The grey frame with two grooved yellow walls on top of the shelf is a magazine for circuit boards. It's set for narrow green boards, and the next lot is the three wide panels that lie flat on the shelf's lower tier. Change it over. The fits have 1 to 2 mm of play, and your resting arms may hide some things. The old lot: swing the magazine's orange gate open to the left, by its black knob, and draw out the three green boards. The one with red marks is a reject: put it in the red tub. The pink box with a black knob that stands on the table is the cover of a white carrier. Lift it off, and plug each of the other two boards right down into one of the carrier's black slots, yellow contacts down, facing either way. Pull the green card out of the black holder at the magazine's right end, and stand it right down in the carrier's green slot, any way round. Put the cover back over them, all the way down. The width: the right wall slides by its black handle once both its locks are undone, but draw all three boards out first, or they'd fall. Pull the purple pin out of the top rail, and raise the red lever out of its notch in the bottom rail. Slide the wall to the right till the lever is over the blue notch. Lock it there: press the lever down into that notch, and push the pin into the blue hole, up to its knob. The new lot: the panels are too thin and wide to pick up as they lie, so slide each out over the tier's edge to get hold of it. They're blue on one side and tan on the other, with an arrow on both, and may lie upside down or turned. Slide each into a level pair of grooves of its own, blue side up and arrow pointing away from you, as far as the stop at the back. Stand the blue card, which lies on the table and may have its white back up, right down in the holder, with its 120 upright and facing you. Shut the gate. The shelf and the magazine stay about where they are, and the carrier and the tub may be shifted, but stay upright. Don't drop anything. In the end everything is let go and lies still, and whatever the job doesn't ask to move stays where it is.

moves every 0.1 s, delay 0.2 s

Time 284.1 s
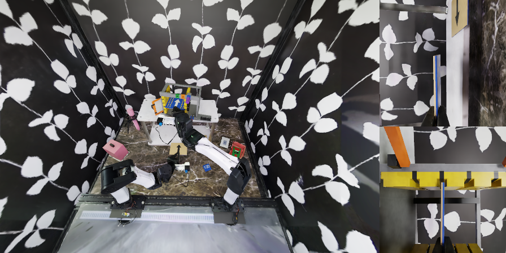C550 R480619388472500596501400500003 L485691352537514592500599485003

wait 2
R500501503
R501501505
R501501507
R501501507
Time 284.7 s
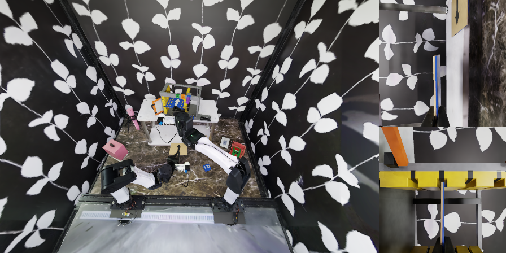C550 R480619390471500596501400500003 L485691352537514592500599485003

R500501505
R501501504
R501501504
R501501504
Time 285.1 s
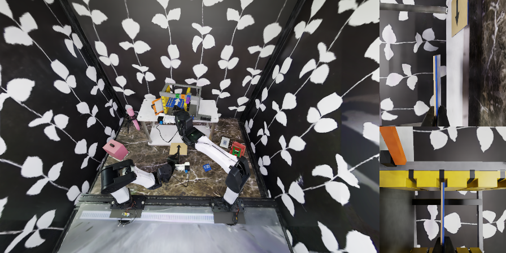C550 R481619391471500596501400500003 L485691352537514592500599485003

R501501504
R501501504
R501501504
R501501504
R501501503
R501501503
R501501503
R501501503
R501501502
R501501502
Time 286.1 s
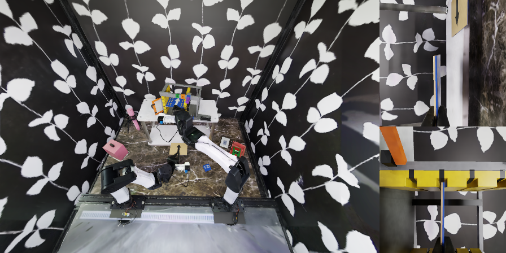C550 R480618391470500596501400500003 L485691352537514592500599485003

R501501502
R501501502
R502501502
R502501501
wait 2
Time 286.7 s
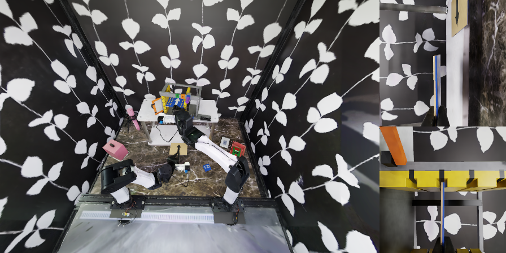C550 R480619391470500595501400500003 L485691352537514592500599485003

R502501501
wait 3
R501501500500500499529
R501501500500500499529
R498501497500500499516
R493501492
R493501492
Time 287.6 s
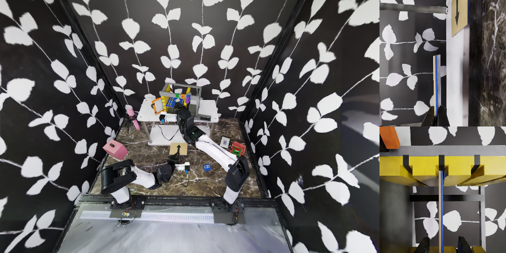C550 R483619394473499596502400500031 L485691352537514592500599485003

R494501493
R498501492
R501501492
R503500493
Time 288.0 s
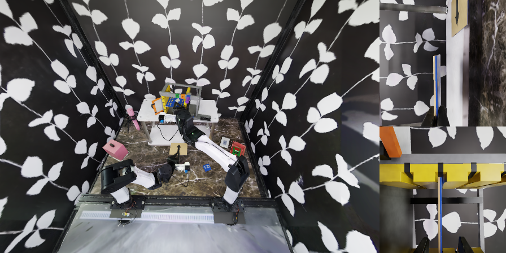C550 R481619393471499596502400500032 L485691352537514592500599485003

R504495494
R506490495
R506489495
R506489495
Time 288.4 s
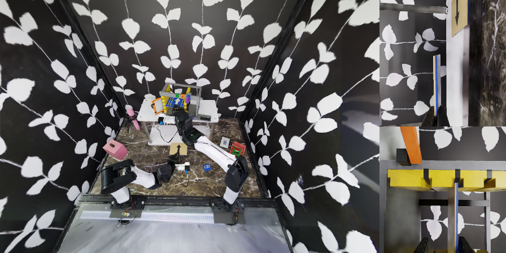C550 R480622392471501596500400501032 L485691352537514592500599485003

R506489495
R505490495
R503494497
hold
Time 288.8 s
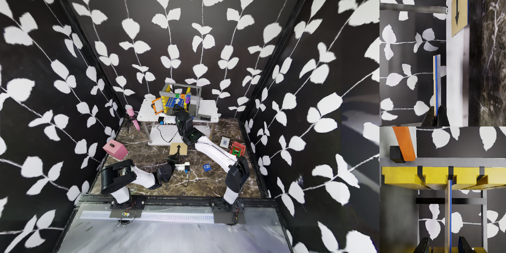C550 R481620391472500596501400500032 L485691352537514592500599485003

R499503500
R499504501
R499503501
R499504501
R499503501
R499503501
R499503501
R499502501
R499502501
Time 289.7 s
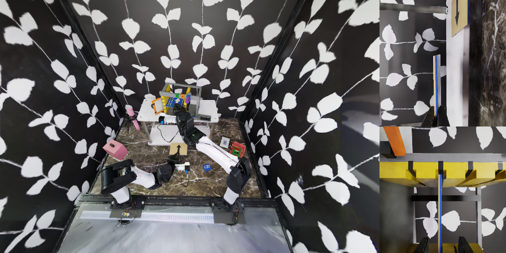C550 R482618391472499596501400500032 L485691352537514592500599485003

R500502498 L492501487500499501498
R501502495 L483501475500498501498
R502501492 L475501465500497501498
R503496492 L478500475500495500498
R505490490 L476501477500493500498
R507487488502500502500 L473504475500493501498
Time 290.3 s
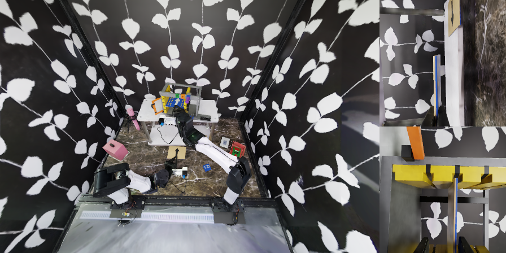C550 R481622390471502596499400502032 L481691344538514591498599486003

R508489487 L468506467499493502498
R507490489 L473505476499493501498
R511493484502502503500 L481503483499495500498
R514496478502503503500 L487505487499497500498
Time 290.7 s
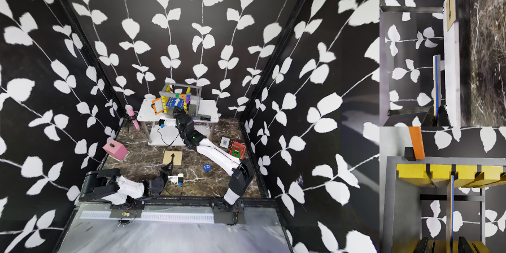C550 R482621387471501596499400501032 L475690333538513592498599486003

R515500478502503503500 L491505489
R515498482503503505500 L494503493499499499498
R515499487503503506500 L494502497
R514503490503503506500 L494502498
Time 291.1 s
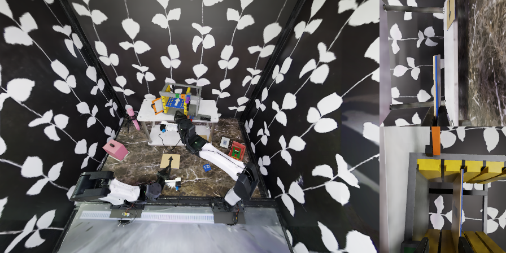C550 R485624381471503596497400503032 L472690329538513592499599486003

R514507489503503506500 L494502499
R516510487503504507500 L495503500500497500498
R518515485503505508500 L495503500
R520517485503505509500 L495504500
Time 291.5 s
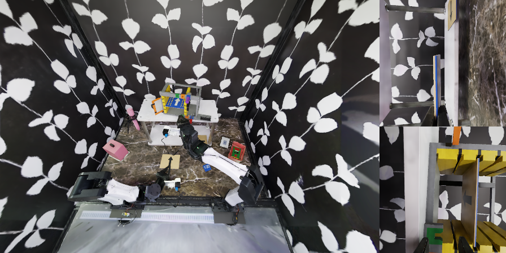C550 R489631377474504596497400503032 L472689328538513592500599486003

R516507490504504509500 L495504500
R517508491504504510500 L496503500
R517509489504505510500 L498502500
R519515487503505510500 L499501500500499499498
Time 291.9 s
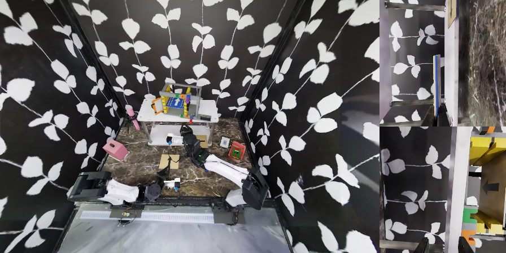C550 R493642373477505597496400504032 L471690328537513592500599486003

R519518487503505509500
R520519488503505509500 L499499499
R521520488503505509500 L500497499
R515508492503504509500 L500497499
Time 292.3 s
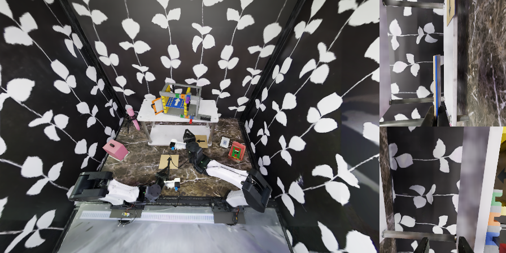C550 R499652368481506598498400505032 L470691328535513593500599486003

R515507493503504510500 L500497500
R516510492504504511500 L500497500
R520520489503504510500 L500496500
R521525489502504509500 L499497500
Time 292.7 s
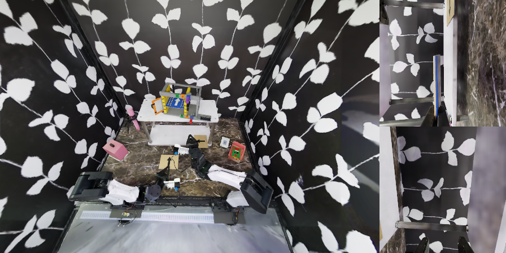C550 R504662365484506599499400506032 L470691328535513593500599486003

R521522491503505510500 L498498500500499499498
R520520492504505510500 L497500500
R521523494503506510500 L495496502500496498498
R522524495503506510500 L493491503500494495498
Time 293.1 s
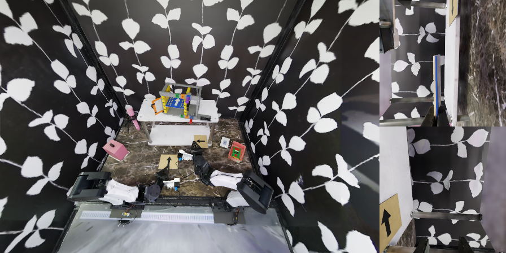C550 R510673361487507599501400507032 L470689328535512593502599486003

R522521496504506510500 L493488504500493494498
R521522499502506507500 L493479508501491490498
R520523502500506504500 L494472511501489486498
R516513504500505505500 L496474510501491487498
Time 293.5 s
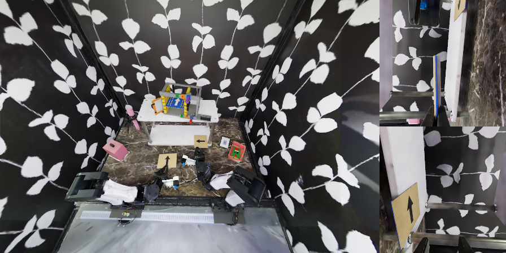C550 R516686357491509599501400509032 L468687328531510594509599486003

R516518505499505503500 L495471512500490485498
R516523504497505501500 L493470512500490484498
R514522504497505500500 L495474511500492486498
R510514514499504502523 L495472511501492485498
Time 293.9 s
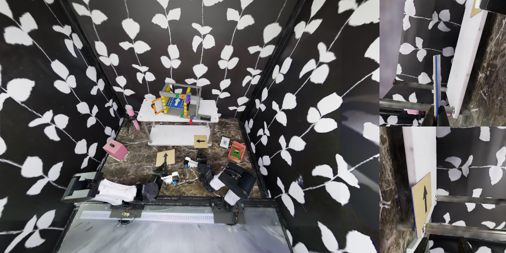C550 R521694357495512599499401512032 L466679331524506597524596488003

R506506525502503504523 L494471511500491484498
R503501523503502505512 L492463512501490479498
R497495515503499505500 L491457511501491476498
R494491506503498505500 L489460510501492476498
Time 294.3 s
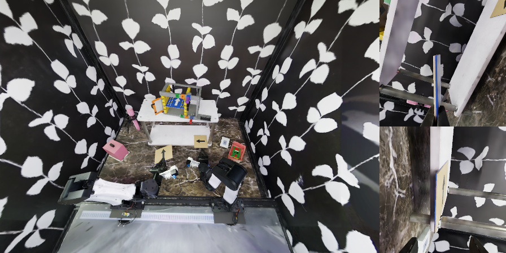C550 R527702361502517599496402517054 L464671334516502599541591491003

R495493505503498504500 L490461509501492477498
R496493504503499504500 L490462508501493477498
R496493505503499504500 L490463508501494478498
R496495503502499503500 L493474506501496485498
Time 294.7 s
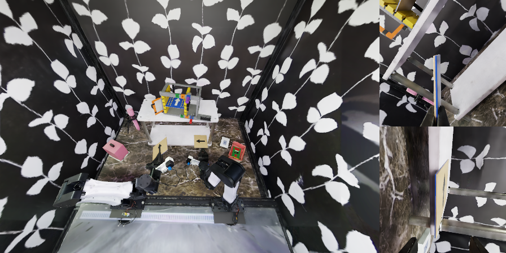C550 R527702363502516599498401516054 L460658336507498600565576497003

R498498502 L493476505501497486498
L495479505501498488498
L495476505501498488498
L497480504501498491498
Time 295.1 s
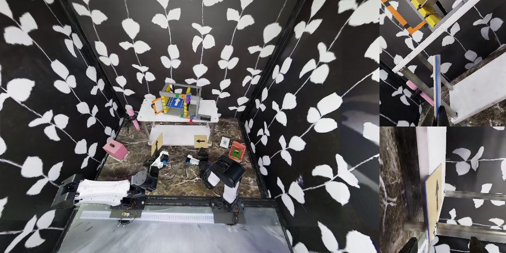C550 R525700363500514599500401514054 L457650337501496600578562501003

L498484503501499493498
L498487503501499495498
L498485503501499494498
L497483504501499493498
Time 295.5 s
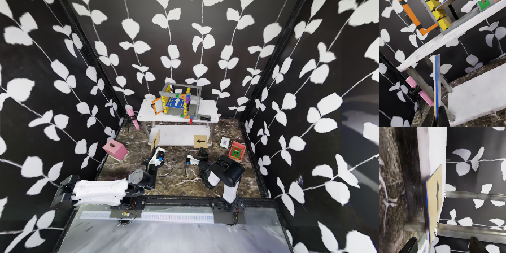C550 R525700363500514599500401514054 L456646338499496600585553503003

L497483504502499493498
L498484503501500494498
L499485503501500495498
L499486503501500496498
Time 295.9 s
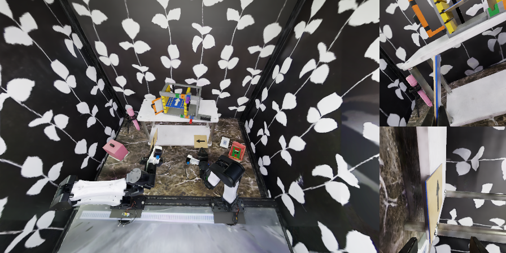C550 R525700364500514599501401514054 L454643338497495600589546505003

L500490503
L502494503
L502495503
L502494503
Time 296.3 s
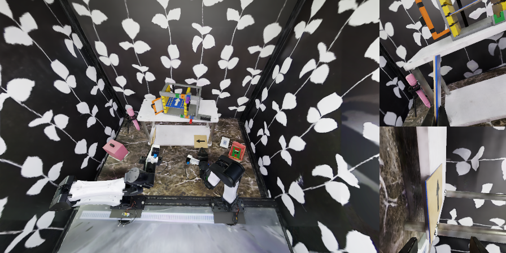C550 R525700364500514599501401514054 L453640338496495600591541506003

L502494503
L503495502
L504497501
L504499501500502502498
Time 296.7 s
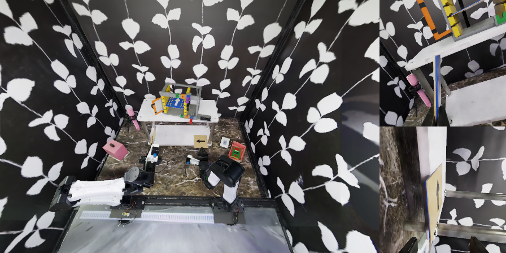C550 R525700364500514599501401514054 L453639339495495600591541507003

L503500501
L503500500
hold
hold
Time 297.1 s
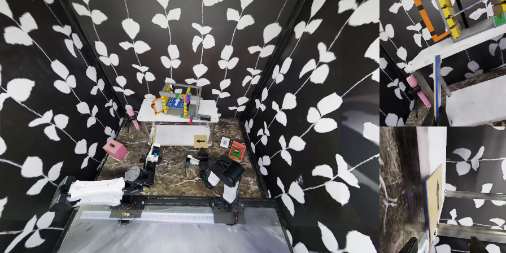C550 R525700364500514599501401514054 L454639339496495600590542506003

L495489500502499492498
L490478500503498485498
L485468500503498477498
L481463499504498473498
L479465498504498472498
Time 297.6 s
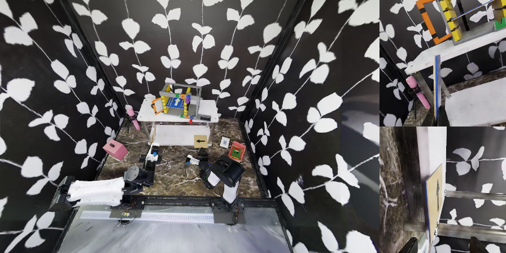C550 R525700364500514599501401514054 L453636339496494600593537506003

L481471498503498474498
L483474499503498476498
L482474498503498476498
L481475498502498476498
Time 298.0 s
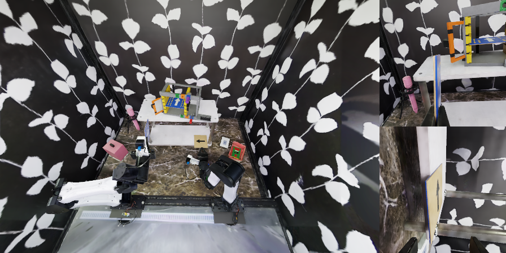C550 R525700364500514599501401514054 L448624339493491599599508508003

L480475497502498475498
L480475497503498475498
L481478497503499476498
L482479497503499477498
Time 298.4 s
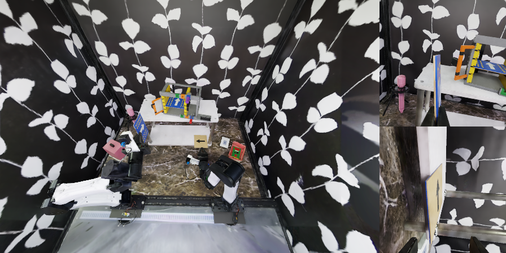C550 R525700364500514599501401514054 L442613338491490599598481507003

L482478497503500476498
L484479497503500477498
L485481497502500477498
L487483498502501478498
